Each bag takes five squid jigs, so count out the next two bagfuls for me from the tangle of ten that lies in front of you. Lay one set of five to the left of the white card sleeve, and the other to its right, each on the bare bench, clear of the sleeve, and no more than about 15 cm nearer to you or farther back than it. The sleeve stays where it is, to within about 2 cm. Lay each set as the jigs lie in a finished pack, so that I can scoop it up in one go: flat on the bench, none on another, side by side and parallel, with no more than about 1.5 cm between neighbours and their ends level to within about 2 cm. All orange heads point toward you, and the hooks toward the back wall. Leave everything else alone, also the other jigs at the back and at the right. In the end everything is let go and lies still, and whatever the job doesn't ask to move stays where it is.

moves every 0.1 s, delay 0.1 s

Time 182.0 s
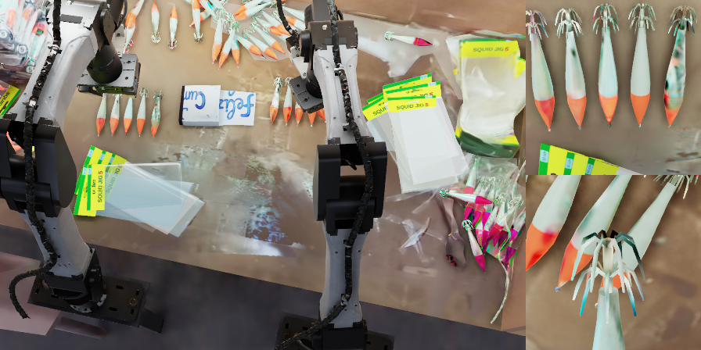C572 R529767383499600500596501528014 L434756378500600498600500494059

R512518514499539500500
R505514503498523500500
R500506503500513500500
R499501505502507500500
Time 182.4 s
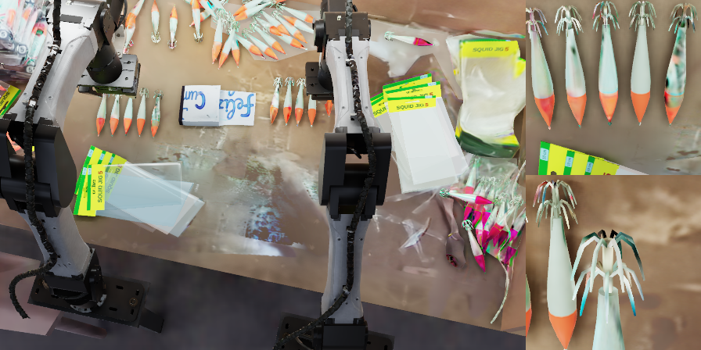C572 R533772384499600497600501498014 L434756378500600498600500494059

R499499506502504500500
R499499506502503500500
R499498506503502500500
R499498506
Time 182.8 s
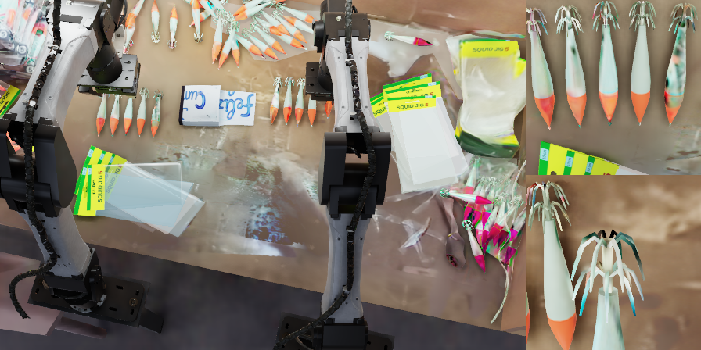C572 R533772384499600497600501495014 L434756378500600498600500494059

R499498506
R499498504
R499498503
R499498502
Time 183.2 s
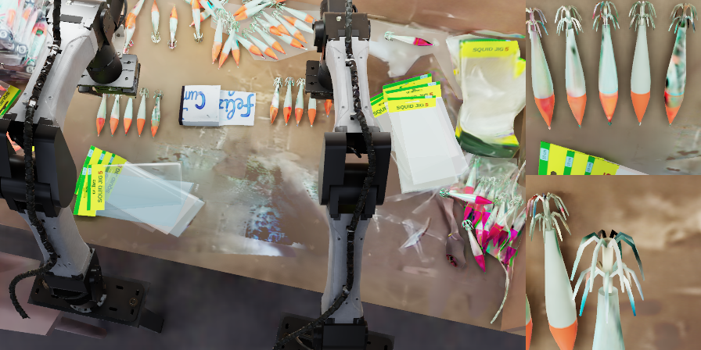C572 R533772385499600499600501494014 L434756378500600498600500494059

R499498501
R499498501
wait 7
R499509500500498500500
R497520499500496500500
R497527498499496500500
